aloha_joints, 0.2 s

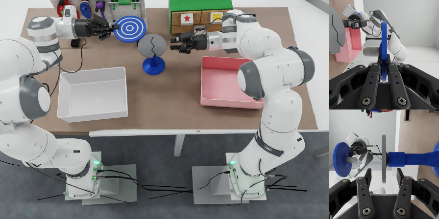R joints 24 23 -16 -118 98 89 -49, 532 -43 172, -7 100 0, 0 0 -100, 51. L joints -3 -3 6 -127 -85 84 33, 497 193 328, -1 -100 0, 1 0 100, 10. Camera -192 -12 1110, 38 1 -92, 0 -100 -1
[-0.051, -0.055, 0.101, -2.220, -1.489, 1.465, 0.583, 0.12, 0.411, 0.393, -0.274, -2.053, 1.710, 1.557, -0.849, 0.58]

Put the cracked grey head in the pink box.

[-0.051, -0.055, 0.101, -2.220, -1.489, 1.465, 0.583, 0.00, 0.414, 0.392, -0.273, -2.053, 1.709, 1.563, -0.847, 0.58]
